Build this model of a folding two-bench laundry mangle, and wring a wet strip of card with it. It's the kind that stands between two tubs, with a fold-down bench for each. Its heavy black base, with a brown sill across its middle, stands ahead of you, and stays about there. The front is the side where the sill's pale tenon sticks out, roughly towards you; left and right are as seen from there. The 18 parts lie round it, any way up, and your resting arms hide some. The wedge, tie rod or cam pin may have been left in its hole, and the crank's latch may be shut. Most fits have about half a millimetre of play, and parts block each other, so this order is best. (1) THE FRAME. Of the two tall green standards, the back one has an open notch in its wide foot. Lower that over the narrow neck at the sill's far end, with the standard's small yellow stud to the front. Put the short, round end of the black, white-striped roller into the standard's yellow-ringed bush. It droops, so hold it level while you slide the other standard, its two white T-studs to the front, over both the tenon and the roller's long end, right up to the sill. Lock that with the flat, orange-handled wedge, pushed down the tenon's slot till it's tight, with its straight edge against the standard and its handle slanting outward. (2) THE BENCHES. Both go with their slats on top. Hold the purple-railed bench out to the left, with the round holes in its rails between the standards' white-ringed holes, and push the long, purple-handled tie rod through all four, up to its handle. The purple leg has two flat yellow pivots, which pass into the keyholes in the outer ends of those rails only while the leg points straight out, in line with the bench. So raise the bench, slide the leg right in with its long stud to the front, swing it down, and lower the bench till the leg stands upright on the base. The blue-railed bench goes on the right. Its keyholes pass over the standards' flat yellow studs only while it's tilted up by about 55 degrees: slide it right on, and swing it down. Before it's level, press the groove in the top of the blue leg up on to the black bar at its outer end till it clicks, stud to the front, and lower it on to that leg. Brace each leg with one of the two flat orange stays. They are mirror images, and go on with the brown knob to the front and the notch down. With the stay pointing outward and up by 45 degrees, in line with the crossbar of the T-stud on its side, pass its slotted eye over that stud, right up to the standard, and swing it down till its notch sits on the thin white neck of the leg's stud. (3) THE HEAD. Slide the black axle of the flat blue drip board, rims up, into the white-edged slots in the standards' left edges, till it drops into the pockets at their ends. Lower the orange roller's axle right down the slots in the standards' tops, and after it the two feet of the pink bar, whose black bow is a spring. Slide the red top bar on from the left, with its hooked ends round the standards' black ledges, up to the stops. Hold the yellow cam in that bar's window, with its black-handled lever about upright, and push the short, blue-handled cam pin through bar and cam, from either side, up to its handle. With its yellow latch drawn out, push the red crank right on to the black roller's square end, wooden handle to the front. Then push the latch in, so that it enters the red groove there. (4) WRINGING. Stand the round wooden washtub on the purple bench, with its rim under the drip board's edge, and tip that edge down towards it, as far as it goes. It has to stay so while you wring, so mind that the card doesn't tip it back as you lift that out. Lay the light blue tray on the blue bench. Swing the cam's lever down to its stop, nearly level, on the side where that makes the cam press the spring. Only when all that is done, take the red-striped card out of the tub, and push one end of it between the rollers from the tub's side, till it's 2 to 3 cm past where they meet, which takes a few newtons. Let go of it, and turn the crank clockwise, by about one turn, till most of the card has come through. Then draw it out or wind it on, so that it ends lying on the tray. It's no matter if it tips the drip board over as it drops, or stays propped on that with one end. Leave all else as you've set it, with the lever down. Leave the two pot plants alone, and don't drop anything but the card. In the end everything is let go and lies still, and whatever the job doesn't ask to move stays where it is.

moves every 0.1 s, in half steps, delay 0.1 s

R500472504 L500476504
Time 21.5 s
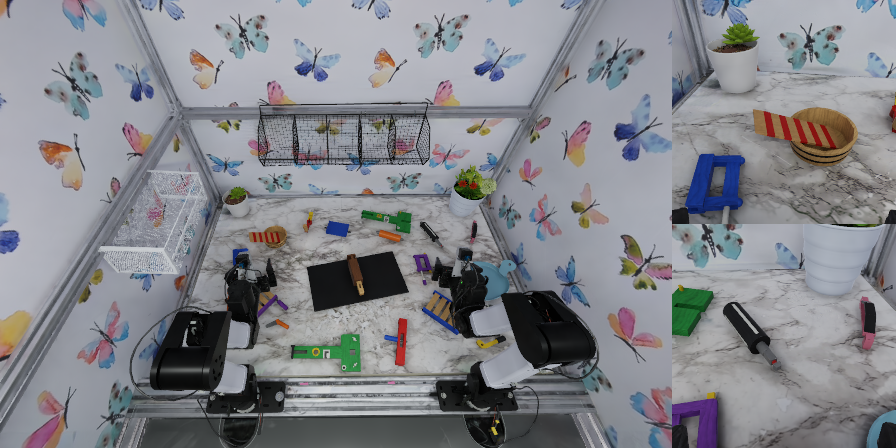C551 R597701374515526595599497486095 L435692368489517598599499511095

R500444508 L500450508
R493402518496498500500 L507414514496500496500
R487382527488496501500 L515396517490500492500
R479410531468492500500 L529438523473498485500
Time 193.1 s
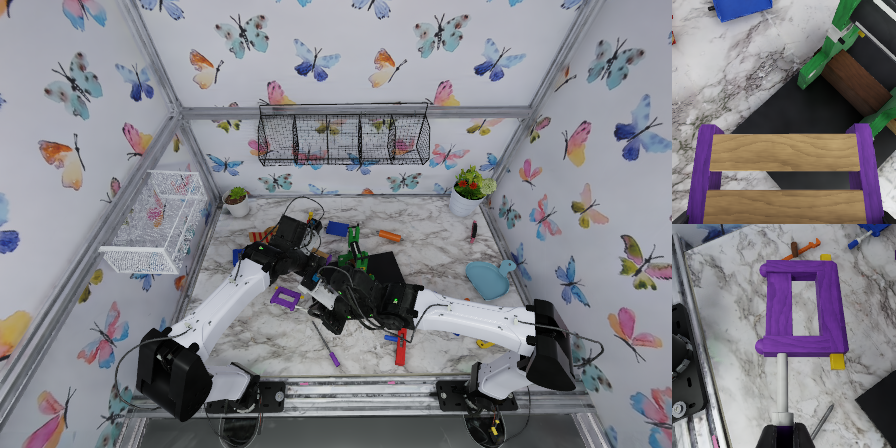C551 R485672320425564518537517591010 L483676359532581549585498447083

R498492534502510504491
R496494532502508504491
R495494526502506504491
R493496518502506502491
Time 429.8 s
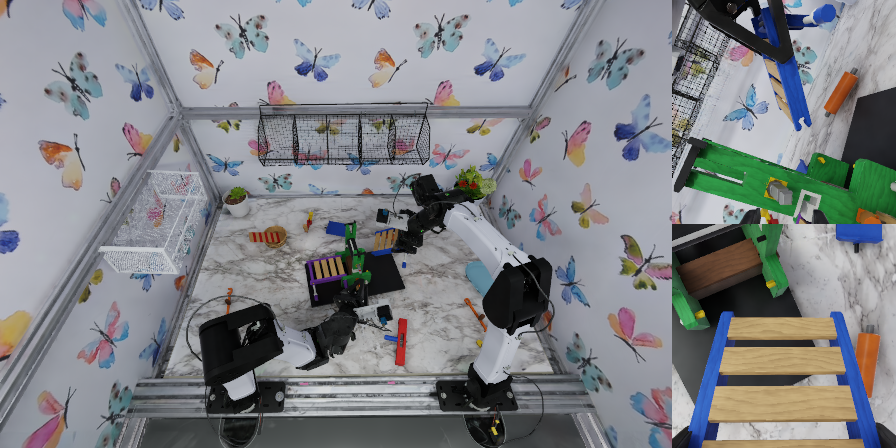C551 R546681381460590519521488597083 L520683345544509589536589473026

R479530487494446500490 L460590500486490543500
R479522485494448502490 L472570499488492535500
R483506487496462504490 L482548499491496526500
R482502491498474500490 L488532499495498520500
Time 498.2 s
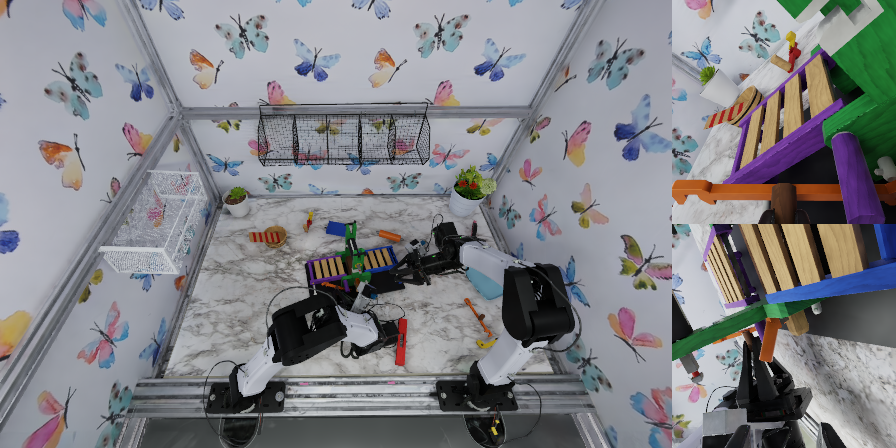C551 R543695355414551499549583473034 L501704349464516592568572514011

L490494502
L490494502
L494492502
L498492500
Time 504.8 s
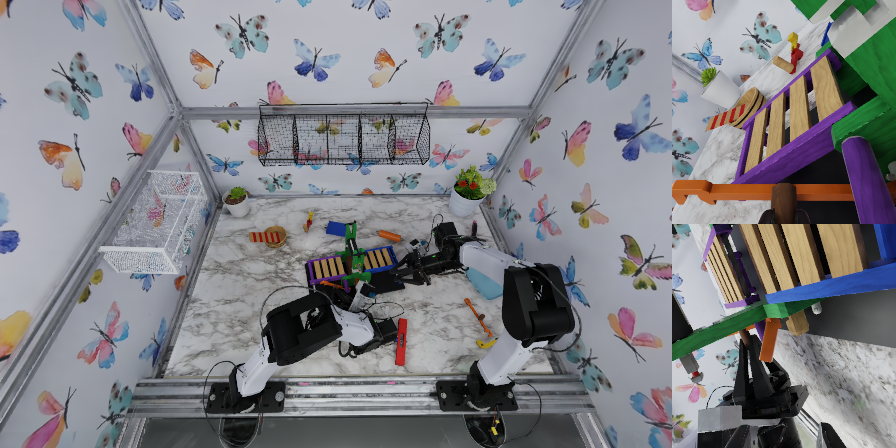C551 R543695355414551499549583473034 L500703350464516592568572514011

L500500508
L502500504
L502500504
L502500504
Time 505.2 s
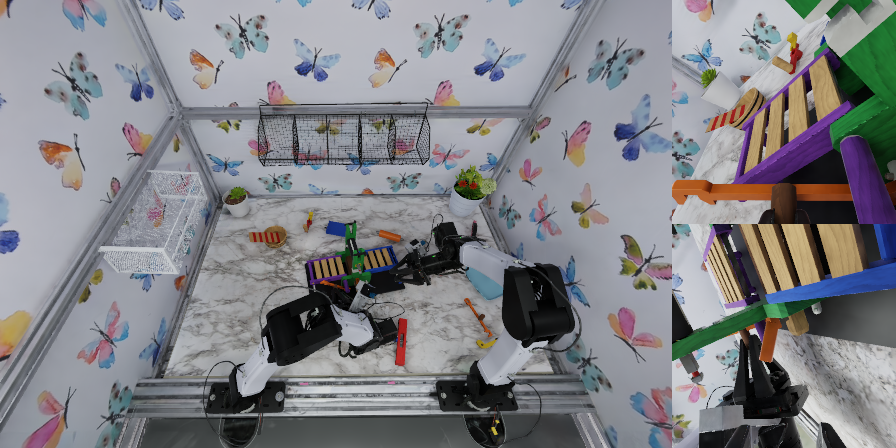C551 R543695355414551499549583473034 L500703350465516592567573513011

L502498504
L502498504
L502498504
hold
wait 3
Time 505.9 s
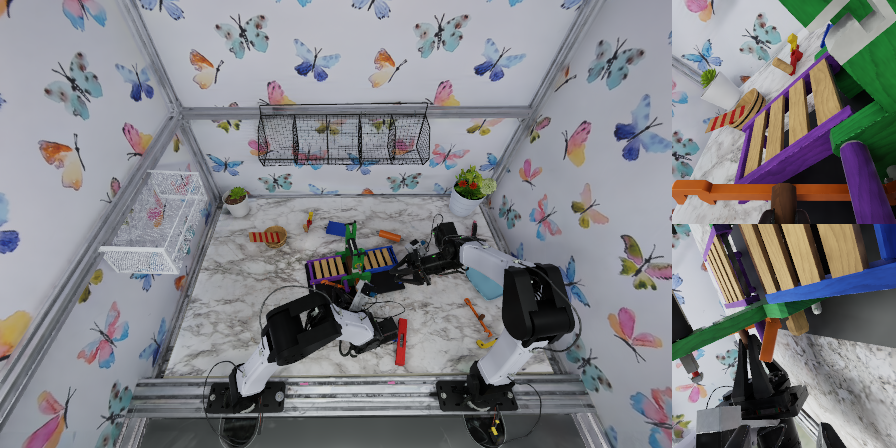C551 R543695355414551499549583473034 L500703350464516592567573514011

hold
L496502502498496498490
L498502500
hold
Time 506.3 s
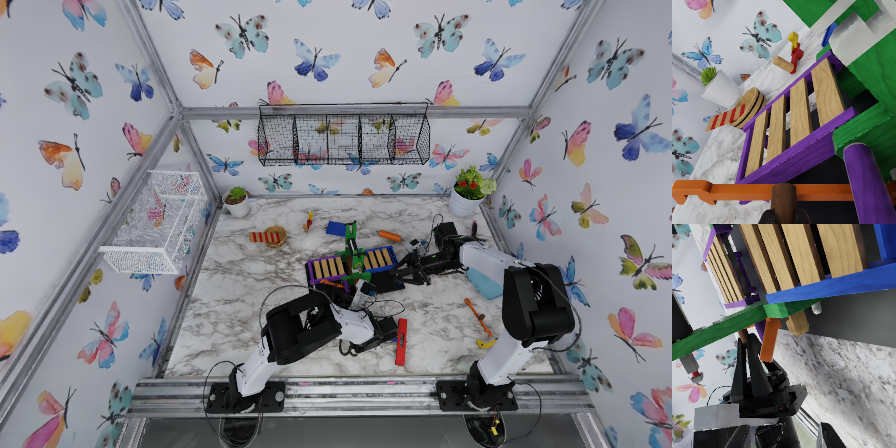C551 R543695355414551499549583473034 L500703351463517591568572514011

hold
hold
hold
L500502504
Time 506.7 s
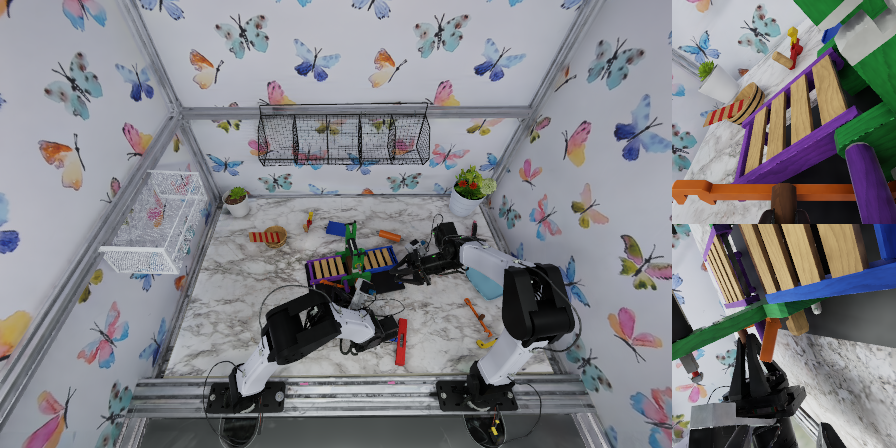C551 R543695355414551499549583473034 L499703351463518591569571514011

L500500508
L500500508
L500500506
hold
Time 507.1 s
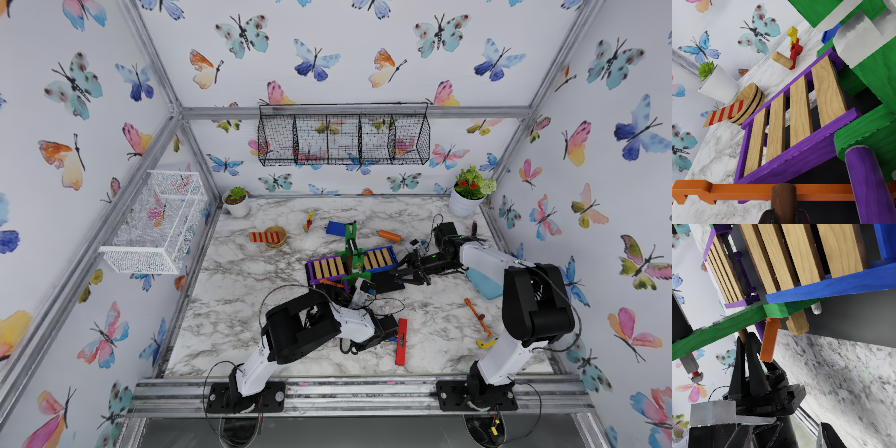C551 R543695355414551499549583473034 L499703351462519591568572514011

hold
hold
L500500504
L500500506
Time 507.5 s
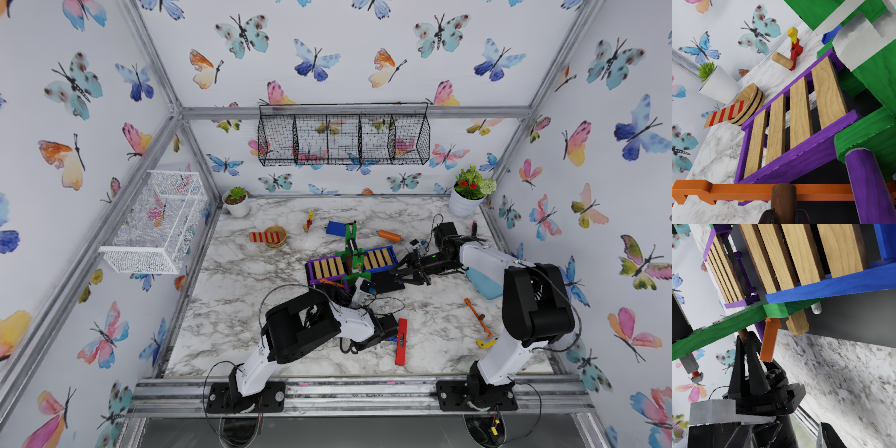C551 R543695355414551499549583473034 L499703352462518591568572514011

L498500510
L497500512
L498498510502502498490
L498496508500500496490
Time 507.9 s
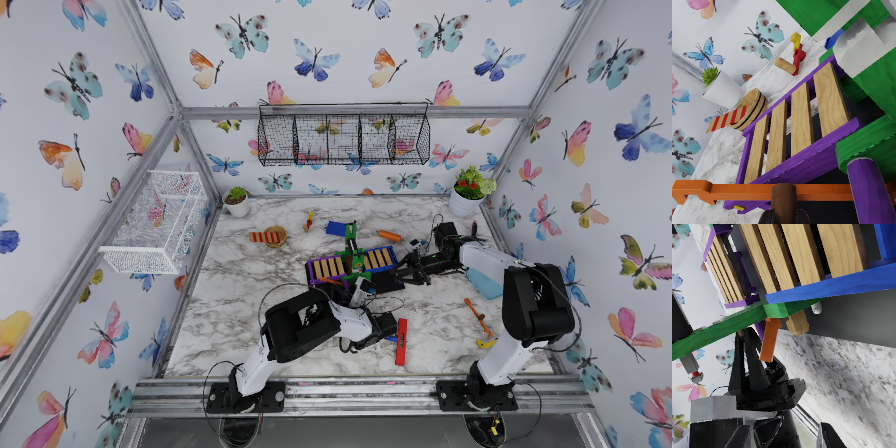C551 R543695355414551499549583473034 L499703353463515592567573515011

L498496506
L498496506
L498498504
L498500502498500496490
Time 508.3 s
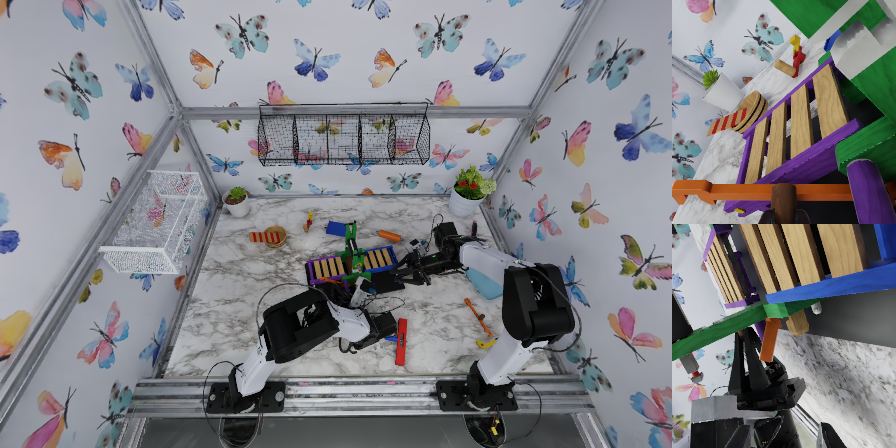C551 R543695355414551499549583473034 L499703353463515592567573515011

hold
hold
hold
hold
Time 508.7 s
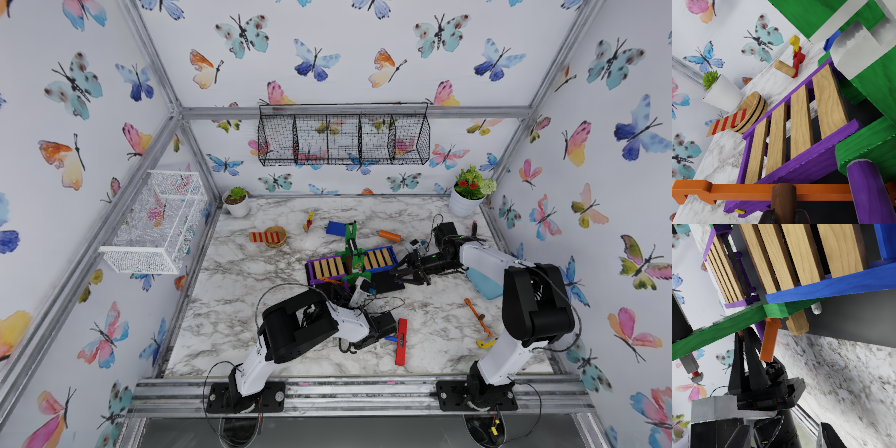C551 R543695355414551499549583473034 L499703353464515592566573514011

hold
hold
hold
hold
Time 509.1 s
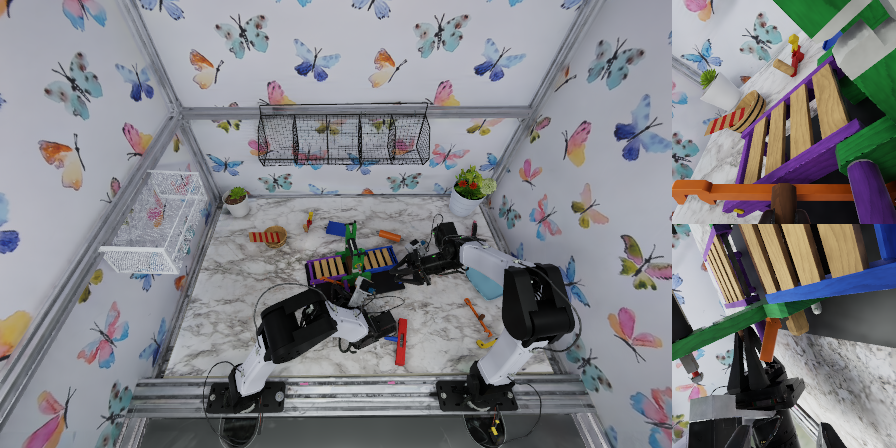C551 R543695355414551499549583473034 L499703353464516592567573514011

hold
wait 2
L496502500502500494490
L494504500502500490490
L492508500503500482490
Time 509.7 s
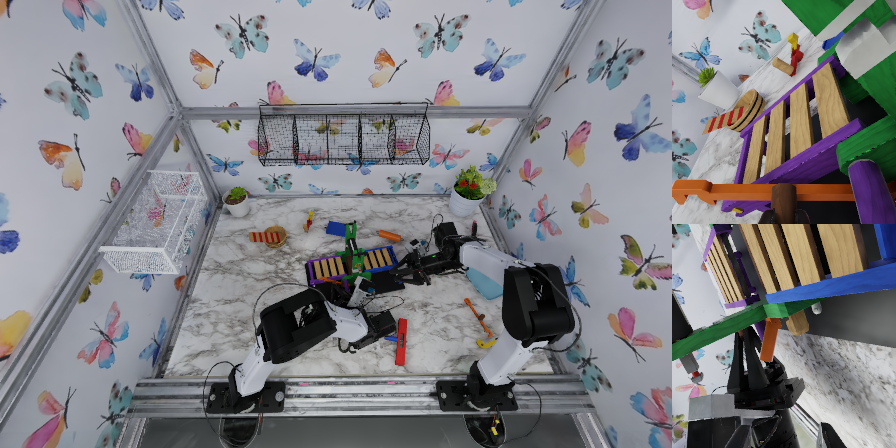C551 R543695355414551499549583473034 L499703353464517592569571514011

L492508500505500480490
L492510500505500476490
L492512498505500476490
L492512500505500476490
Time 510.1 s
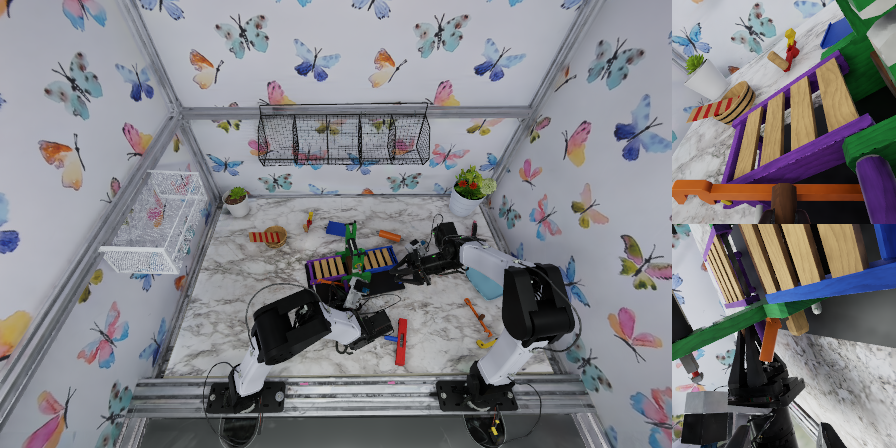C551 R543695355414551499549583473034 L497705353466519592578561516011

L494512500507500476490
L494512498507500476490
L494512500507500476490
L494514500505500474490
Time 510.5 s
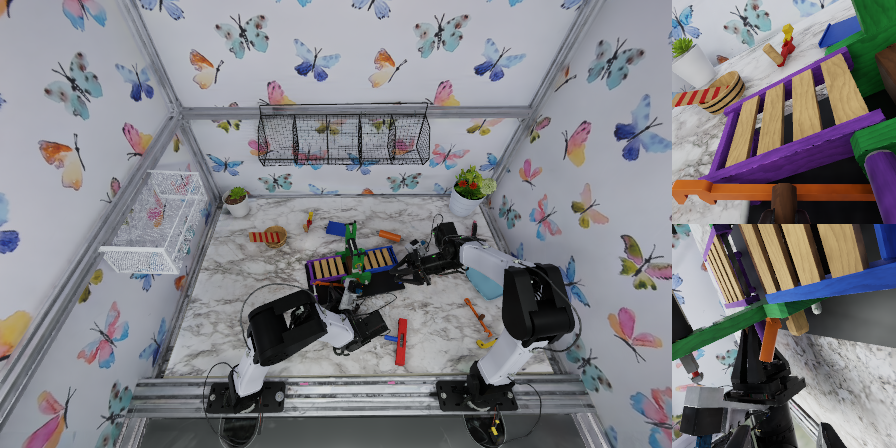C551 R543695355414551499549583473034 L496706353469521593585549517011

L494514500505500474490
L496514500507500472490
L496516500507500472490
L496516498507500472490
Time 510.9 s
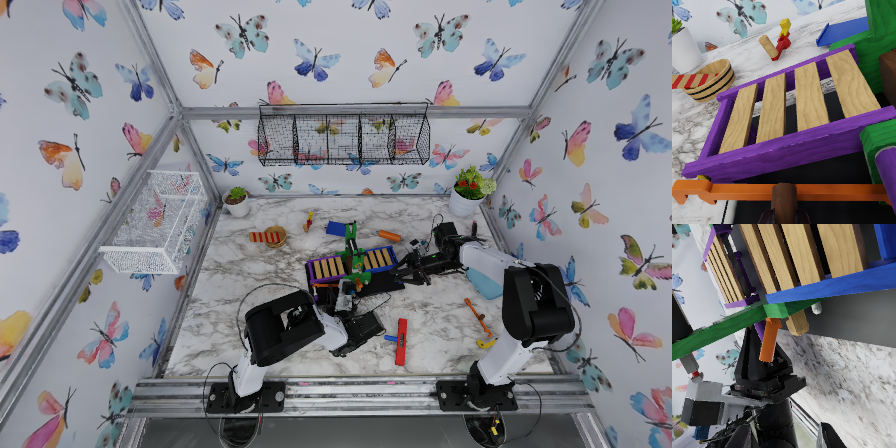C551 R543695355414551499549583473034 L495708353472522593591537518011

L496516500505500474490
L496516500505498474490
L496516500505498474490
L498516498505500476490
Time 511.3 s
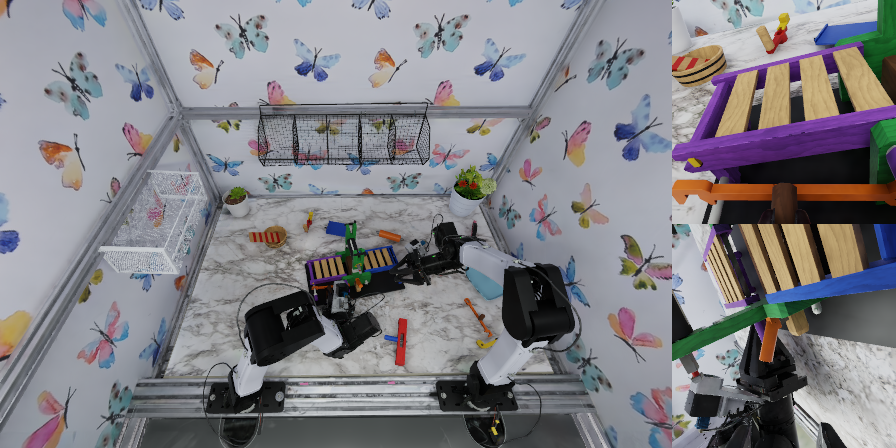C551 R543695355414551499549583473034 L494711352475523594595523519011

L498514498505500480490
L498510500505498486490
L500508498504498490490
L500508498504498490490
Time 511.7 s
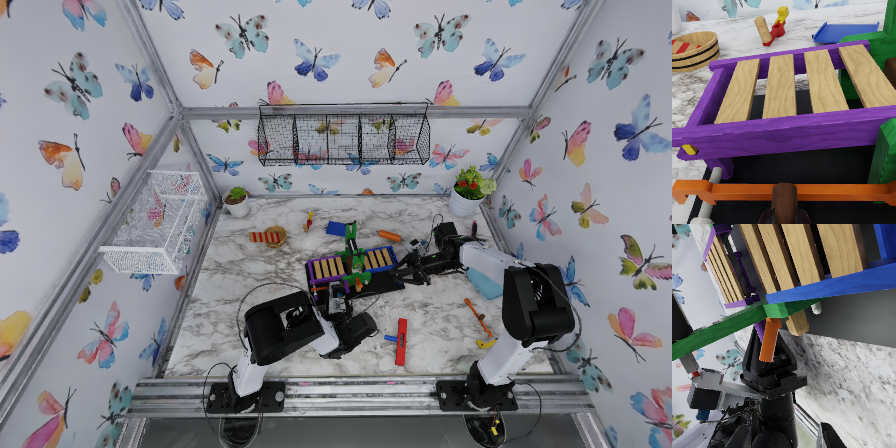C551 R543695355414551499549583473034 L494712352478525594597514519011

L500508498504498490490
L500508498506498490490
L500508498506498490490
L500510498506498490490
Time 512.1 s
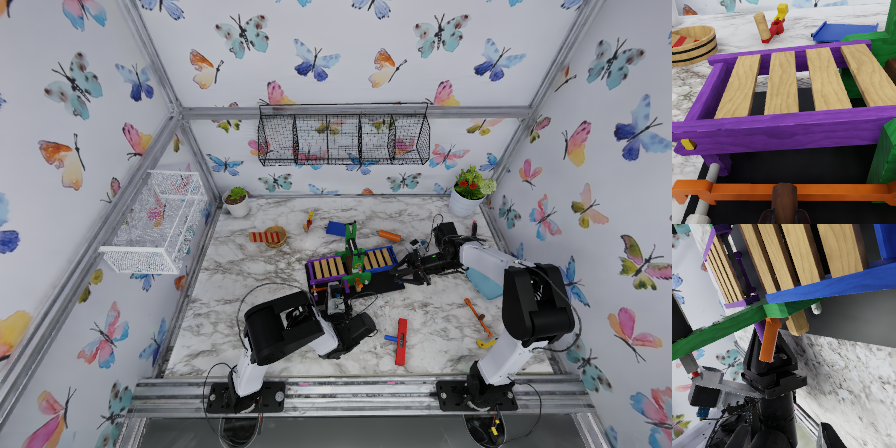C551 R543695355414551499549583473034 L494713352479526594598509519011

L500510498506498490490
L500510498506498490490
L500510498506498492490
L496510498504496496490
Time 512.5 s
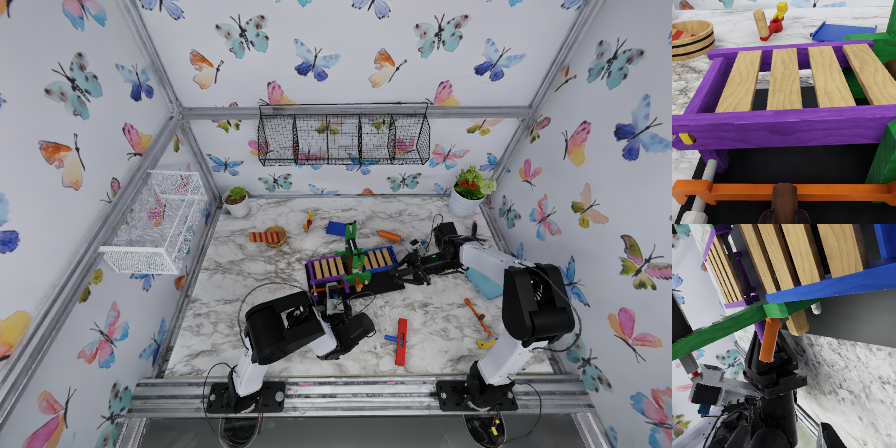C551 R543695355414551499549583473034 L494713352480525595598505519011

L494512498
L490512496
L488514495502496504490
L488514495502496504490
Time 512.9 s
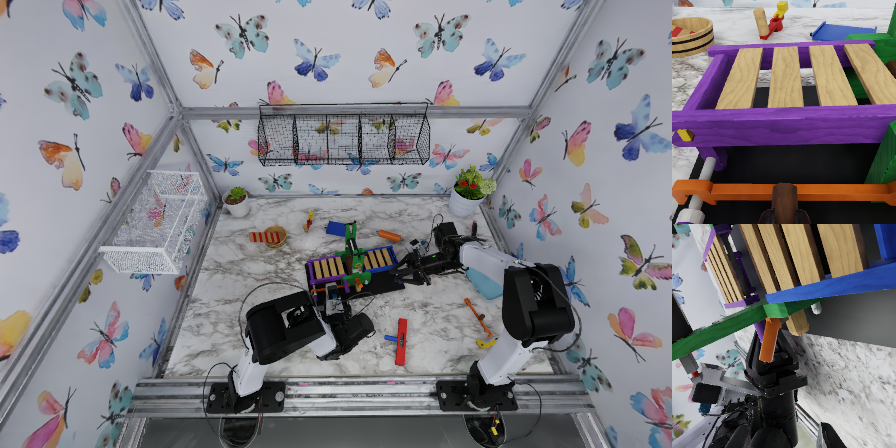C551 R543695355414551499549583473034 L494713352481526595598503519011

L488514495502496504490
L492510496
L496508498504496500490
L496508498
L496508498
L496508498
L496508498
L496506498
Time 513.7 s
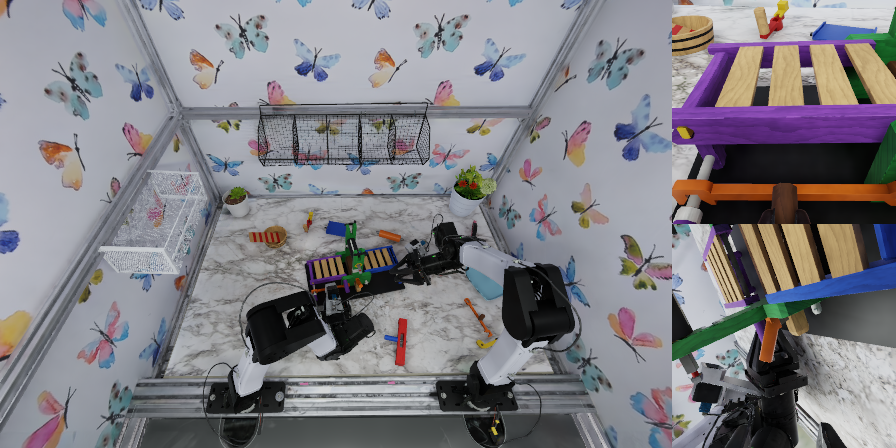C551 R543695355414551499549583473034 L494714352481525595598502520011

L496504498
L496502498500500506490
L496502498500500506490
L496502500500500506490
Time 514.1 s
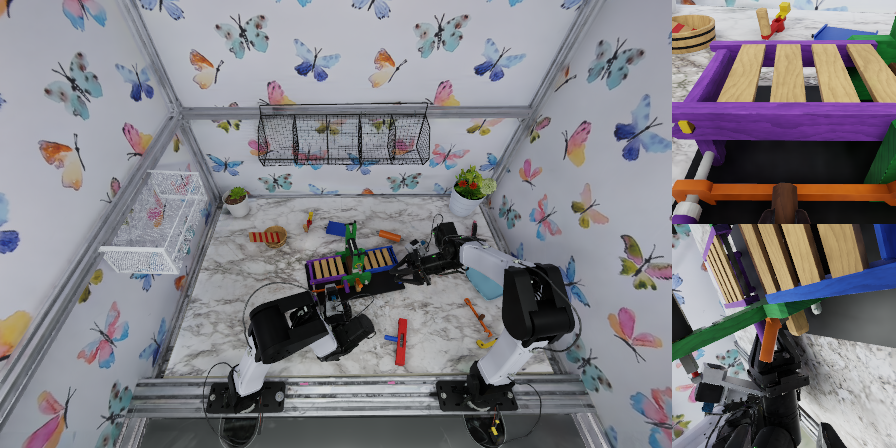C551 R543695355414551499549583473034 L494714352480524595598500520011

L496502500500500506490
L496502500
L496502500
L496502500
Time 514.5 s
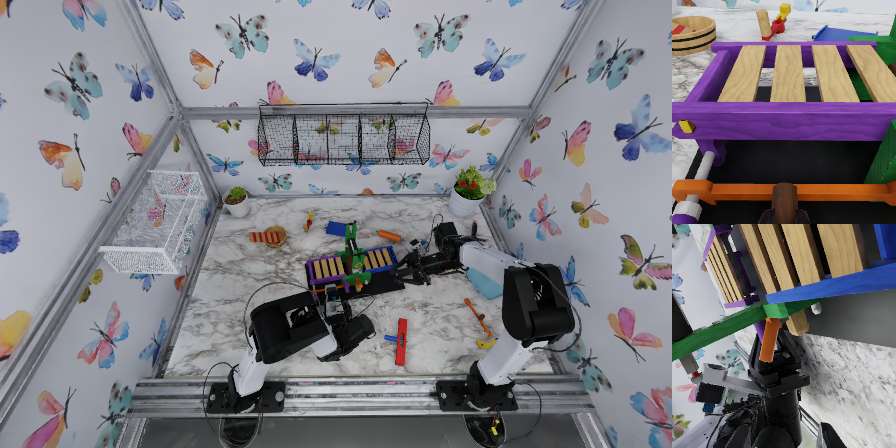C551 R543695355414551499549583473034 L494714352480524595598501520011

L496502500
L496504500
L496504500
L498502500500500502514
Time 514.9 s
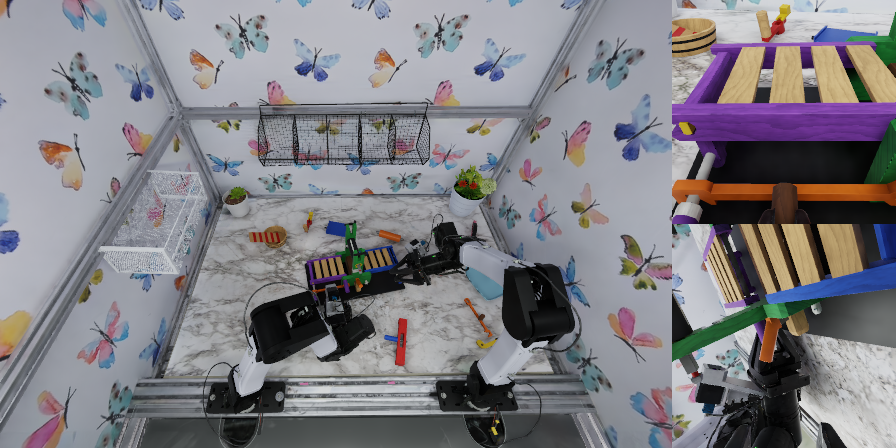C551 R543695355414551499549583473034 L494714352480523595598502520011

L500500500500500500511
L502500500500500498509
L510502498498504496500
L497504472496500500500
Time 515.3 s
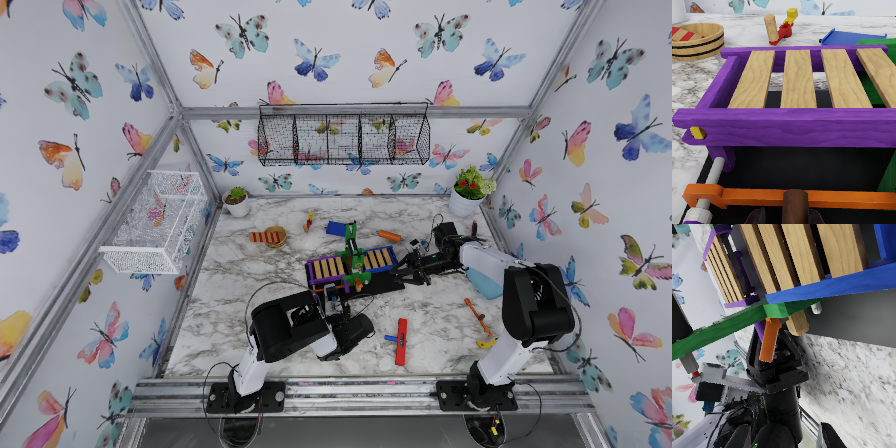C551 R543695355414551499549583473034 L492714353477522595597503522022

L482506447494496506500
L505486434492502496500
L525464429491508486500
L531436447489510469500
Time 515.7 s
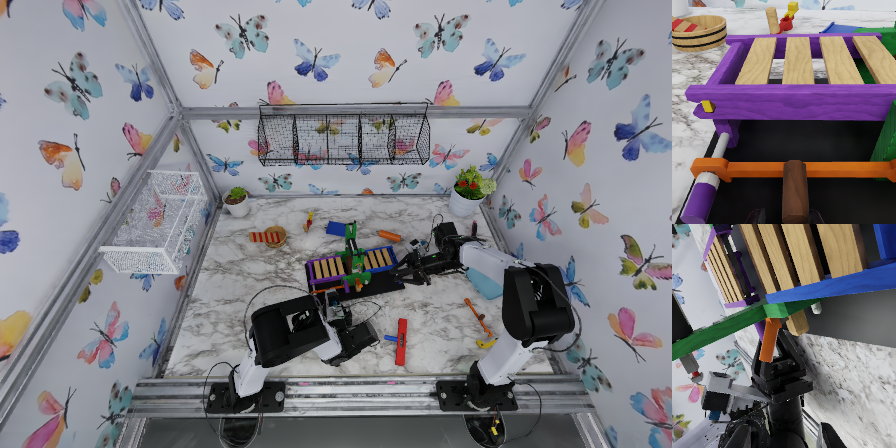C551 R543695355414551499549583473034 L494714347478524595597503522022

L536418466486510455500
L518418511482504455540
L502426546476500463540
L489454568471500477540
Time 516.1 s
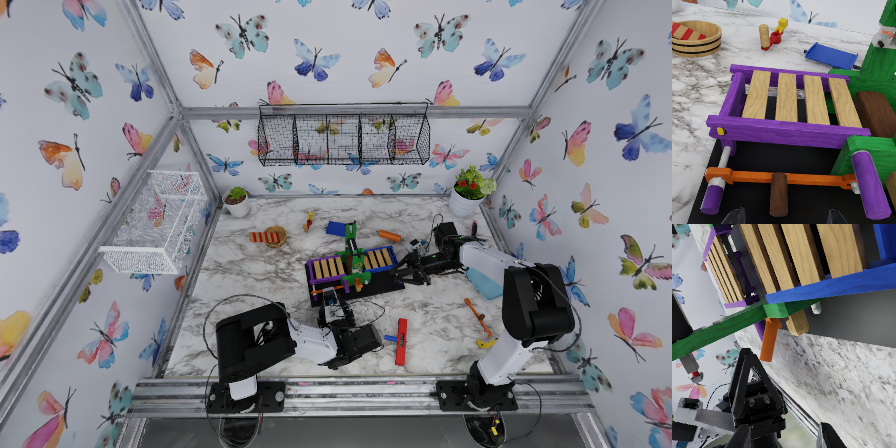C551 R543695355414551499549583473034 L495701345482528594597487522051

L489474570471506489533
L497486566470512493523
L503484566472516493508
L509472570476518489500
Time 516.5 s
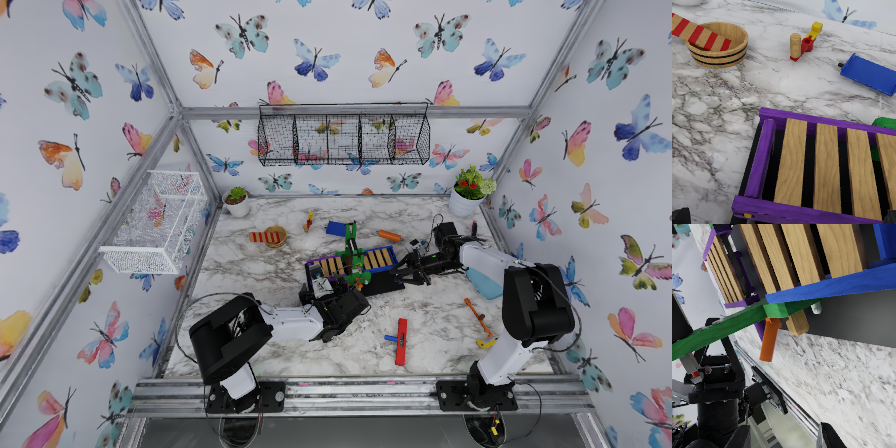C551 R543695355414551499549583473034 L485697357474539588594490532093

L511464573481520487500
L524468549487522485500
L526470553485526487500
L525470561482530489500
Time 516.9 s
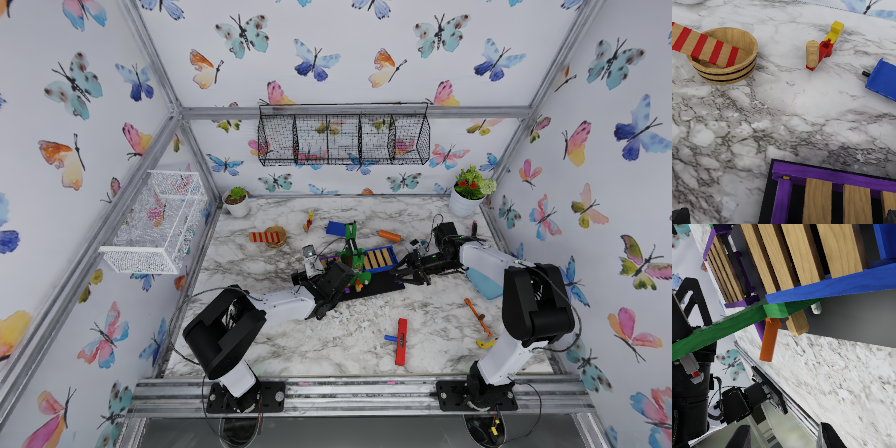C551 R543695355414551499549583473034 L479696368473547584594496533093

L523466573481530487500
L530476582476536491500
L548492580470544493500
L555502565472544493500
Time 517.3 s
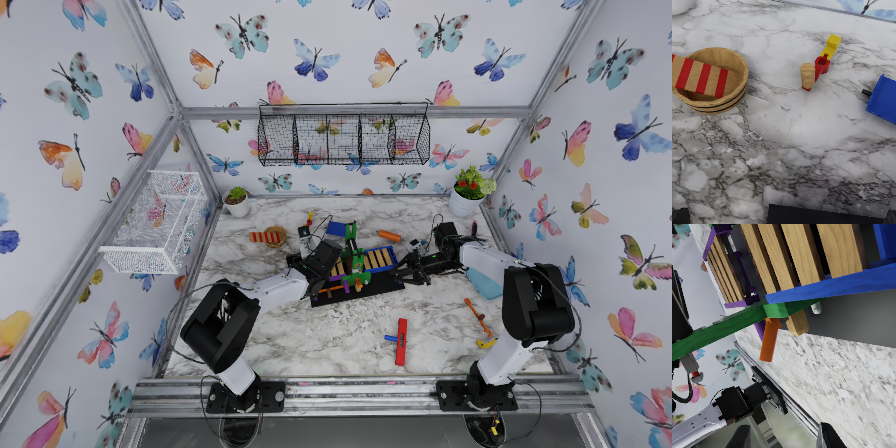C551 R543695355414551499549583473034 L476692381477554581596498528093

L555500563474548491500
L551494566476552491500
L549490564480548489500
L553486571489546487500
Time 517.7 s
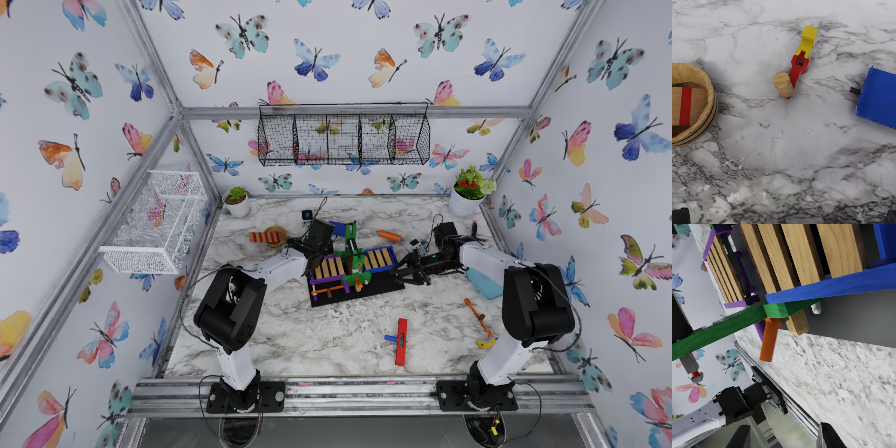C551 R543695355414551499549583473034 L476694393487565575599503515093

L559484571493544486500
L564482581499544484500
L559478563501536482500
L567488557505536484500
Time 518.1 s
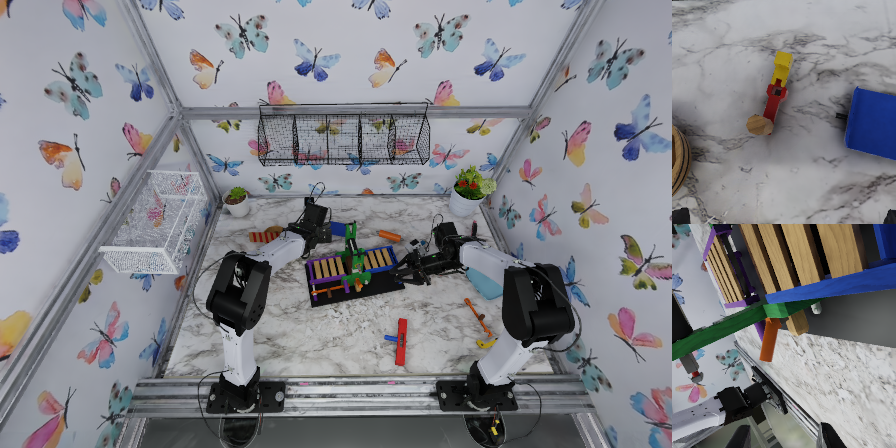C551 R543695355414551499549583473034 L477696405496569572600504502093

L581496558507536484500
L591504568509538484500
L597514561509534484500
L596512549509532484500
